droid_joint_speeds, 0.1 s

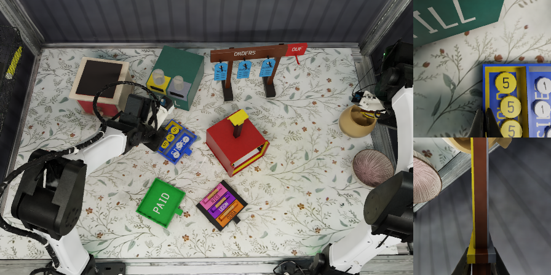R joints -16 107 102 -71 40 -76, 354 -513 220, 1 -65 -76, 82 -43 38, 18. L joints -20 111 64 -14 9 15, 410 133 24, 40 -30 -87, -60 -80 0, 2. Camera 1 2 928, 40 -1 -92, -1 -100 1

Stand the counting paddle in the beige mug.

[0.16, 0.03, -0.35, 0.53, 0.37, -0.37, 1.00, 0.00, 0.00, 0.00, 0.00, 0.00, 0.00, 1.00]
